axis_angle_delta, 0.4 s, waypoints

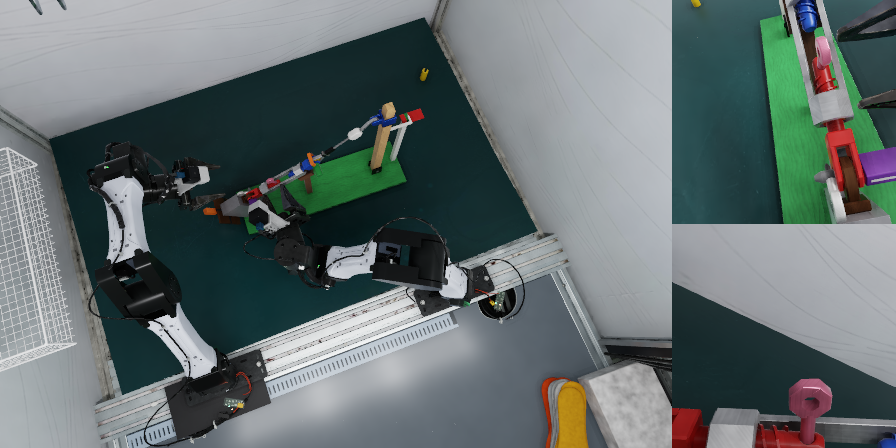R 350 41 149, 100 0 -5, 2 -88 47, 48. L 418 156 168, -5 -91 -42, -97 14 -18, 63. Camera 9 12 1093, 23 -8 -97, -34 -94 0

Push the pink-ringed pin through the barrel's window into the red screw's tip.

right position: 3.0 0.6 5.9; rotation: 0.40 0.91 -0.14 2.2; gripper: 4.1
left position: 0.0 0.0 0.0; rotation: 0.18 -0.88 -0.44 0.1; gripper: 6.4
